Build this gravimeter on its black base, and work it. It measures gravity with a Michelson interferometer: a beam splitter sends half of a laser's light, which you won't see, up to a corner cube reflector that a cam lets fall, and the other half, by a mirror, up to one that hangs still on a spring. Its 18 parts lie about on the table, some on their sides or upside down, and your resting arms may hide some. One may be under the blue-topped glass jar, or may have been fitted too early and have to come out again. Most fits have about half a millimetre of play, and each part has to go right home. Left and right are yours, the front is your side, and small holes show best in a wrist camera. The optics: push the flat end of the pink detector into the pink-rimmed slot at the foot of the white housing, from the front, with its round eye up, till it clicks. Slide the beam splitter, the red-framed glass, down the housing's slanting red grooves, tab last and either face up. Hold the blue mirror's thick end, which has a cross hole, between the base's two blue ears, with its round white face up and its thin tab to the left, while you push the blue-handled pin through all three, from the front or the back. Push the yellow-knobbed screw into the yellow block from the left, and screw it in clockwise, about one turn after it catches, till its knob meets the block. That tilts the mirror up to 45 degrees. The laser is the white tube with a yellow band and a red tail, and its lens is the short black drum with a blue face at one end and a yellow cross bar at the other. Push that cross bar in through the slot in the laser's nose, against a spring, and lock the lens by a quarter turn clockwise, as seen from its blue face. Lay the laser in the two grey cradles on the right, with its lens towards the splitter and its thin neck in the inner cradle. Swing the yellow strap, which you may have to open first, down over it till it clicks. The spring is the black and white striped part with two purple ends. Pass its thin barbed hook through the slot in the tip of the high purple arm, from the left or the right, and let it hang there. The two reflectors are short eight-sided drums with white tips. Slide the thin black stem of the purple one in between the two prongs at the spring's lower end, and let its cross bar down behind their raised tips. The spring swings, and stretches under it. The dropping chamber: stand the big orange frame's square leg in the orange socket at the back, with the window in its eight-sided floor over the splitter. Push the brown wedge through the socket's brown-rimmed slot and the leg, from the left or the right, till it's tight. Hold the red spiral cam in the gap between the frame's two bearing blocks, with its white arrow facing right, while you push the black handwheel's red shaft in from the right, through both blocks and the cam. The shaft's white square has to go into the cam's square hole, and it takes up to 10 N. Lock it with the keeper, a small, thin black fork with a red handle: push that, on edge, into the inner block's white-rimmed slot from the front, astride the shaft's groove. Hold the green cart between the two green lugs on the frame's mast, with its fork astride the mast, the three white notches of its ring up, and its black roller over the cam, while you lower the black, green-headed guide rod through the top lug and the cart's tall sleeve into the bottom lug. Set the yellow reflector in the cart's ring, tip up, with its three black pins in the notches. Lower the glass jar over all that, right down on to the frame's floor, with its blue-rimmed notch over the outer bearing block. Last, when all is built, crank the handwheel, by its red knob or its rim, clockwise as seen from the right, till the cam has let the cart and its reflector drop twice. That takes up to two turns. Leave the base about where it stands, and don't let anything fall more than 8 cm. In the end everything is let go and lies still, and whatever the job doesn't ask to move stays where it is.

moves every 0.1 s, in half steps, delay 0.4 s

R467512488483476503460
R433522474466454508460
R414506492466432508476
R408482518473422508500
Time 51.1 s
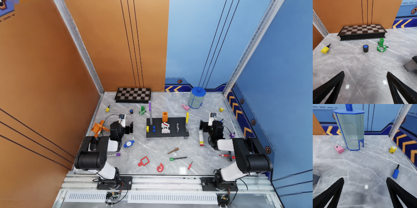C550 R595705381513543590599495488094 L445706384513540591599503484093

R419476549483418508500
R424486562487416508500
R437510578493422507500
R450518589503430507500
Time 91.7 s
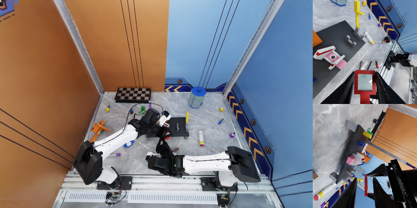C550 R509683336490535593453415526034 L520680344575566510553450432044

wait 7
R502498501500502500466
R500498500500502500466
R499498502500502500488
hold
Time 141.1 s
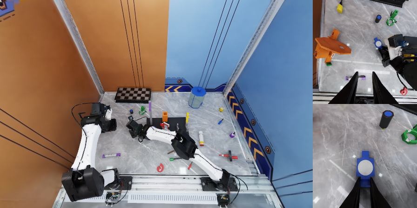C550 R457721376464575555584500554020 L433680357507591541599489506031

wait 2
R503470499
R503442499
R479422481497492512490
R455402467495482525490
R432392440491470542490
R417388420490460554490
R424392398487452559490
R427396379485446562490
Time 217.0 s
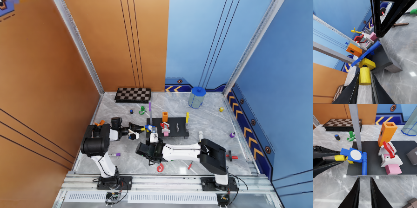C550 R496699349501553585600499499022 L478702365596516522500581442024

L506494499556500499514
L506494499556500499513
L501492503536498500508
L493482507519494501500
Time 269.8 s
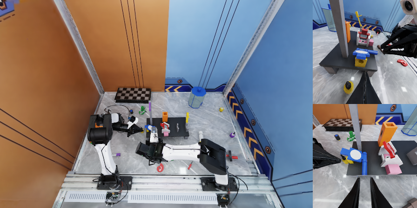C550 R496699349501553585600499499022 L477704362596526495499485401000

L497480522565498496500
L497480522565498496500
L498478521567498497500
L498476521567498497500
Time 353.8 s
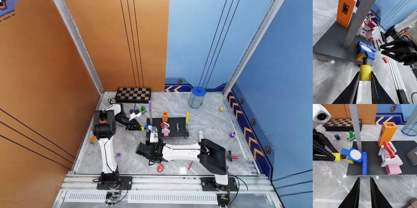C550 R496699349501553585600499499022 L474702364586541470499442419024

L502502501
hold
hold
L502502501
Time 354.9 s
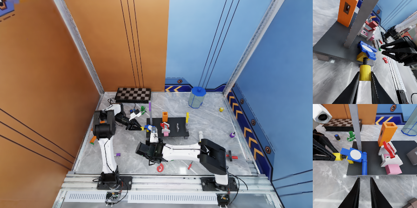C550 R496699349501553585600499499022 L474702365586541471500441419024

L529498500
L500500500500500500490
L500500500500500500490
hold
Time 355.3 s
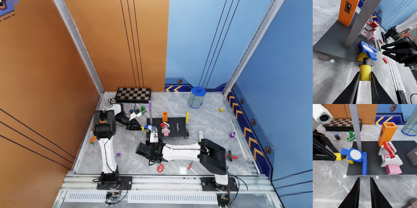C550 R496699349501553585600499499022 L474702365586541471501440420024

hold
L496500499
L490500501
L487500501
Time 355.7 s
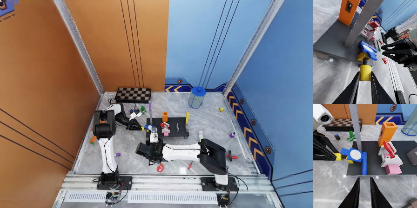C550 R496699349501553585600499499022 L474702365586541471502439421024

L491498499507502497490
L491496499509504497490
L497496498508504496490
L502496497505504496490
L504494498
L502494497
L501494498
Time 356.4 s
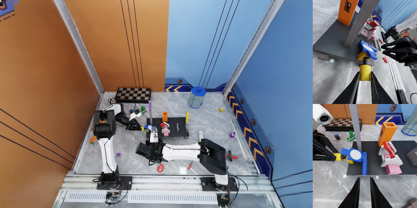C550 R496699349501553585600499499022 L474703365586541470501441419024

L501494498
L501494498
L501494498
L501496498
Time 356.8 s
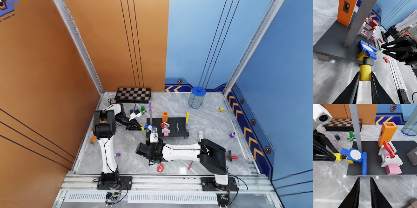C550 R496699349501553585600499499022 L474703365586541470500442418024

L501496498
hold
hold
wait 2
L501500503
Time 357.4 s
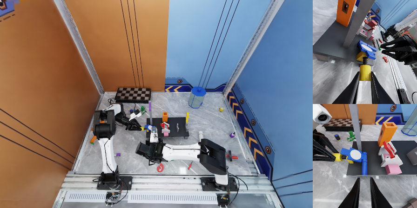C550 R496699349501553585600499499022 L474702364586541470499442418024

L501500503
hold
hold
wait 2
L502498504
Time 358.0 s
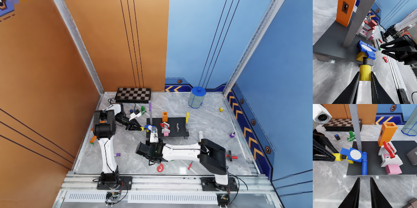C550 R496699349501553585600499499022 L474702364586541470499442418024

L505498503499498502490
L503498502
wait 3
L503500502
L508500503
L512500501
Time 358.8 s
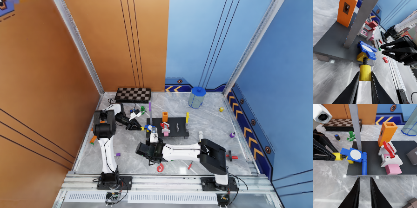C550 R496699349501553585600499499022 L474702365586541470499442419024

L516498501
L522498500
L526498501506502499490
L500500500500500500490
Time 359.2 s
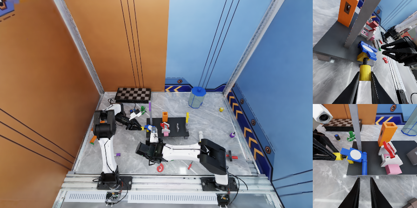C550 R496699349501553585600499499022 L474702365586541470500441419024

L500500500500500500490
hold
hold
L503498499
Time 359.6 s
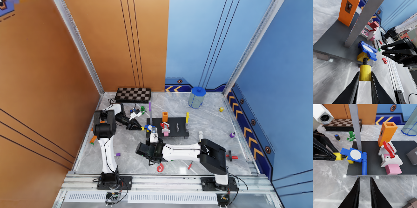C550 R496699349501553585600499499022 L474702365586541470502439421024

L504496498
L507494497499500497490
L510494499
L511494498
L513494499
L513494499
L513494499
L513494499
L513494499
L513494499
L513494499
L513494499
L512494501
L513494499
L513494499
L513494499
L512494501
L503496499
L497498501501500498490
L492498502
L489498502507502497490
L484500502514504497490
L491500499511504498490
L497500498508504498490
L497500498506502499490
L497500498
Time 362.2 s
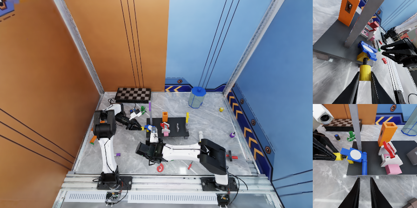C550 R496699349501553585600499499022 L474702365586541470501439421024

L496500499
L496500499
L496500499
L496500499
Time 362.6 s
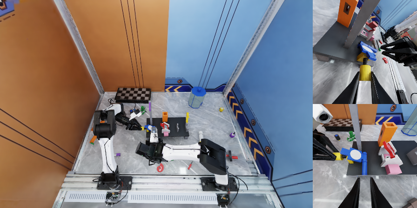C550 R496699349501553585600499499022 L474702365586541470500441419024

L496500499
L497500498
L496500499
L496500499
L496500499
L496498499
hold
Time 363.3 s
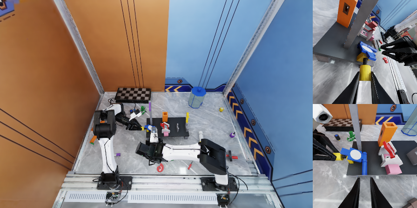C550 R496699349501553585600499499022 L474702365587540470499442419024

L500498500
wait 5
L503500499
L507500500
L510500499
L514500500
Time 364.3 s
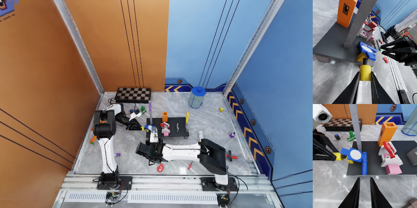C550 R496699349501553585600499499022 L474702365587540471499443418024

L519500501
L522500500
L522500500
L514500500
L512500501
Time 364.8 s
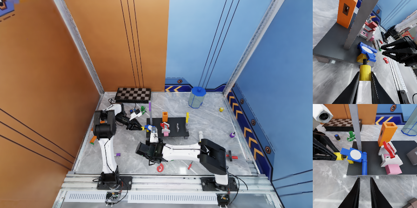C550 R496699349501553585600499499022 L475702365586541471499443418024

L512500501
L512500501
L512500501
L512500501
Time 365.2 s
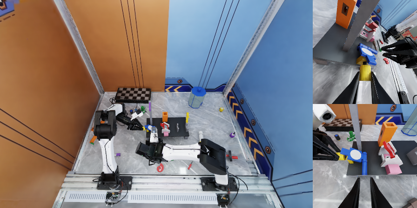C550 R496699349501553585600499499022 L476702365586542471500443418024

L512500501
L512500501
L514498500502502494490
L516496501500502493490
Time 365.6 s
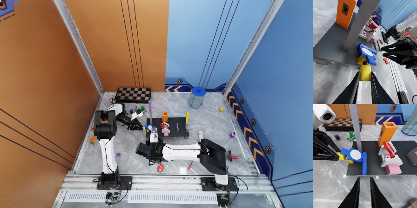C550 R496699349501553585600499499022 L476702365586542471500442418024

L516500506507502493490
L517504511513502492490
L517508514517502492490
L517512518523502491490
L517514521524502492490
L518516527533502494490
L518518531543502493490
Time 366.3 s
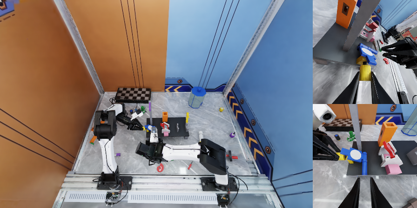C550 R496699349501553585600499499022 L476702365586542471500443418024

L518520534544502491490
L517518536553502493490
L519514537561502493490
L518512538572504493490
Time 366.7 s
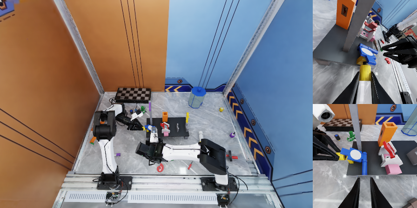C550 R496699349501553585600499499022 L476702365586544473500448415024

L519508539574504494490
L518504541575504493490
L518500541577504494490
L520496542577504494490
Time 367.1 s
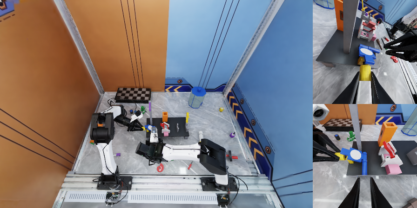C550 R496699349501553585600499499022 L476702365586548482500464407024

L520492542578506495490
L520488542578506495490
L520484542580506496490
L520480542583506495490
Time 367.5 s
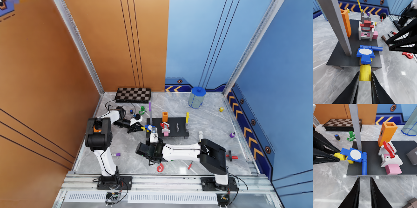C550 R496699349501553585600499499022 L476703365586551496500492400024

L520474542583506495490
L521470541584506497490
L521464541584508497490
L520458538589508497490
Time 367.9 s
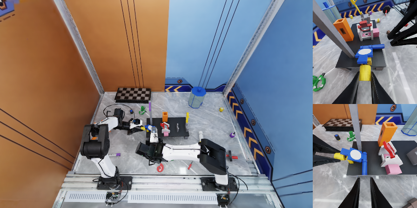C550 R496699349501553585600499499022 L476703365586549511500521402024

L521452536589508497490
L520446535590508498490
L521440533590508498490
L521440533578508499490
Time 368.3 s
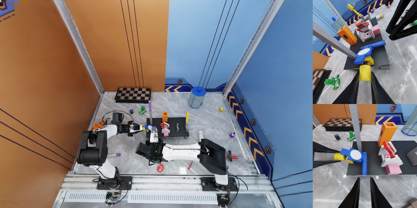C550 R496699349501553585600499499022 L476703366586544524501548412024

L520434531579508498490
L520428528580508499490
L521426526579508498490
L520424523582508497490
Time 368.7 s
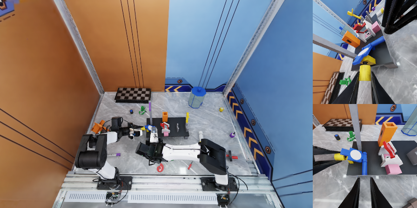C550 R496699349501553585600499499022 L477703366586536536500570429024

L521420519587510496490
L519418518581512494490
L520424516571512495490
L520430513563512496490
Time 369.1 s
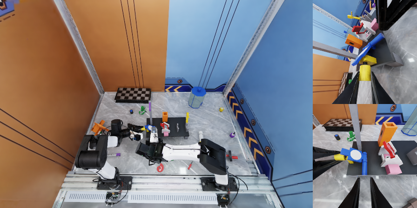C550 R496699349501553585600499499022 L477702366585530543499582443024

L519434511558512496490
L519440508555512496490
L520442506551514496490
L520448506546514497490
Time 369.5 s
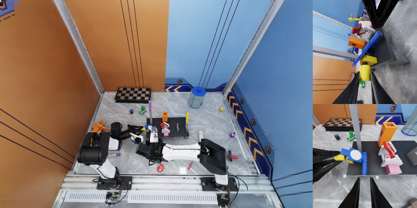C550 R496699349501553585600499499022 L477702366585523548499591457024

L519454503541514496490
L519460503536514497490
L521466502531512497490
L519472501527512496490
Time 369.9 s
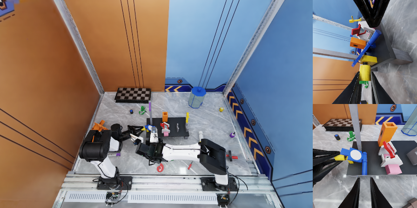C550 R496699349501553585600499499022 L477702366585519550499594465024

L520476499524512497490
L520478499521512497490
L520484499517512497490
L519490496514512497490
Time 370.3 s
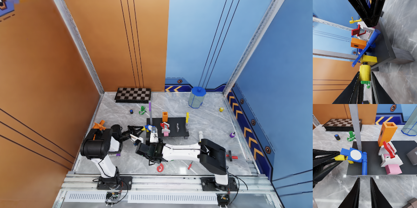C550 R496699349501553585600499499022 L477702366585517550499595470024

L519494496511512498490
L519496496508512498490
L519496496507512497490
L519496496507512497490
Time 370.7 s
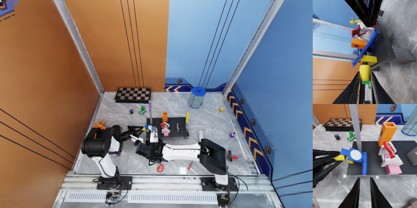C550 R496699349501553585600499499022 L477702366585515551499596473024

L519496496507512497490
L519496496507512497490
L518496495507512497490
L519496496506512499490
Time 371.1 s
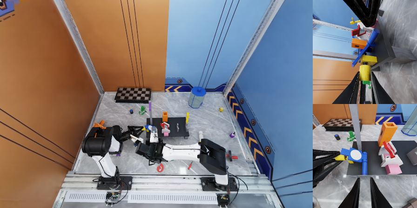C550 R496699349501553585600499499022 L477702367585515551499596474024

L519496496504512498490
L518496495504512498490
L514496497504508498523
L507498500503504499523
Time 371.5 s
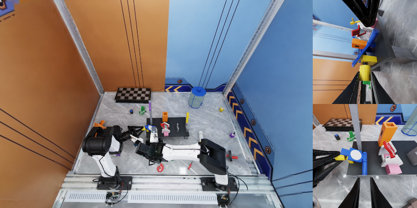C550 R496699349501553585600499499022 L477702367585514550499597474024

L504498501503502499520
L487500513502492501500
L482502517500490500500
L484500516502490501500
L485500514502490501500
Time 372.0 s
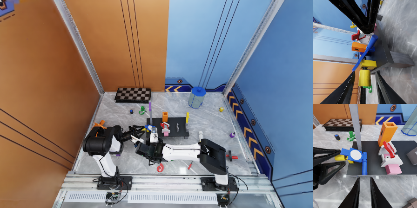C550 R496699349501553585600499499022 L479702365587514547498597474045

L485500514502490501500
L485498514502490501500
L484498516502490501500
L487498515502490501500
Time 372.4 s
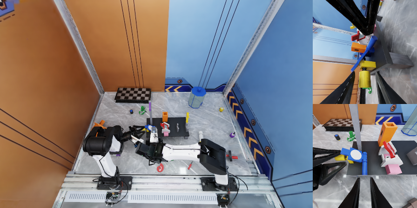C550 R496699349501553585600499499022 L479702365588514546498597474046

L488500514502492501500
L491498510502494501500
L494498508
L497498505
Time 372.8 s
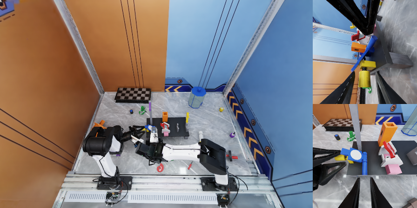C550 R496699349501553585600499499022 L479702365587514547498596474046

hold
hold
hold
L497496505
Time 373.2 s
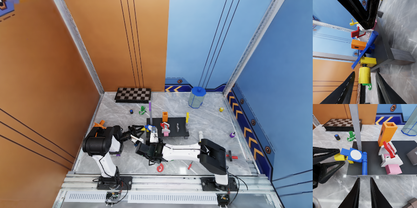C550 R496699349501553585600499499022 L478702366586515550499596474046

L492494509503500499500
L496530492472504498500
L502566472441506499500
L507572454420510497500
L507560447412512494500
L509536448414512492500
L507526447412512491500
